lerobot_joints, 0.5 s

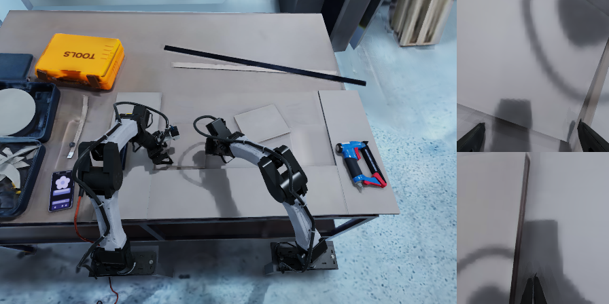R joints 36 131 93 -22 -3 38, 438 18 13, 38 34 -86, 5 -94 -35, 0. L joints -4 128 94 -56 29 63, 414 200 25, -3 -48 -88, -92 -33 21, 92. Camera -88 -24 985, 46 -3 -89, -3 -100 1
{"right_j1.pos": 36.0, "right_j2.pos": 131.4, "right_j3.pos": 93.2, "right_j4.pos": -21.7, "right_j5.pos": -2.6, "right_j6.pos": 37.8, "right_grip.pos": 0, "left_j1.pos": -4.0, "left_j2.pos": 128.0, "left_j3.pos": 93.8, "left_j4.pos": -55.9, "left_j5.pos": 29.2, "left_j6.pos": 63.4, "left_grip.pos": 100}

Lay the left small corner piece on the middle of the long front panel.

{"right_j1.pos": 36.3, "right_j2.pos": 131.0, "right_j3.pos": 91.1, "right_j4.pos": -16.9, "right_j5.pos": -2.1, "right_j6.pos": 37.9, "right_grip.pos": 0, "left_j1.pos": -4.6, "left_j2.pos": 127.6, "left_j3.pos": 92.6, "left_j4.pos": -53.7, "left_j5.pos": 29.0, "left_j6.pos": 62.7, "left_grip.pos": 100}
